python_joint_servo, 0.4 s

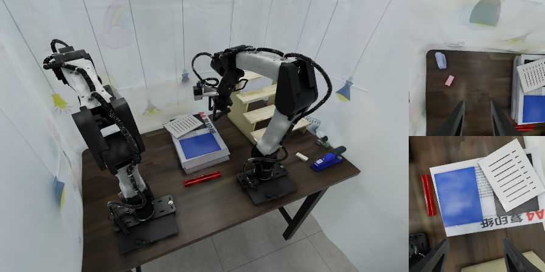R joints 13 79 73 -75 -23 -65, 232 -107 189, 4 41 -91, 99 -16 -3, 69. L joints 16 75 82 -72 14 6, 288 271 259, 47 -11 -87, 8 -98 16, 35. Camera -376 142 678, 69 -24 -68, -34 -94 -1
right.servo_j([0.226, 1.384, 1.267, -1.310, -0.400, -1.142])
right.gripper.move(0.069)
left.servo_j([0.277, 1.304, 1.438, -1.253, 0.237, 0.103])
left.gripper.move(0.035)

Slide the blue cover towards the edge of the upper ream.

right.servo_j([0.433, 1.421, 0.993, -1.145, 0.004, -1.236])
right.gripper.move(0.070)
left.servo_j([0.431, 1.184, 0.710, -0.328, 0.855, -0.433])
left.gripper.move(0.032)
